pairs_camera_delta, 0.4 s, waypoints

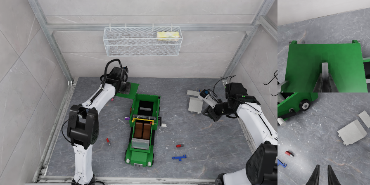R 343 103 839, -35 24 90, 73 -53 43, 16. L -83 -26 983, 17 3 99, 97 18 -17, 10. Camera 899, 0 -63 -78

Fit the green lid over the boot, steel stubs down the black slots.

R: position x=+0 y=+0 z=+0 grip=-1 | L: position x=+111 y=+56 z=-46 rotation rx=-2.8 ry=-4.9 rz=-3.6 grip=-10
